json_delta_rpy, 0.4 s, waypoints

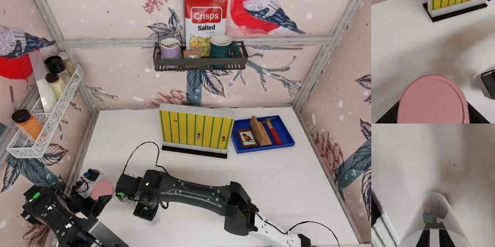R 154 207 80, 6 18 -98, 96 -29 0, 13. L 194 363 150, 62 -42 -66, -56 -83 0, 74. Camera -121 64 888, 65 0 -76, -2 -100 -1

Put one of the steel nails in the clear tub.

{"right": {"position": {"x": -1.1, "y": 0.0, "z": 1.1}, "rotation": {"roll": 0.0, "pitch": 0.1, "yaw": -0.2}, "grip": 0.12}, "left": {"position": {"x": -0.1, "y": 0.0, "z": -0.1}, "grip": 0.62}}
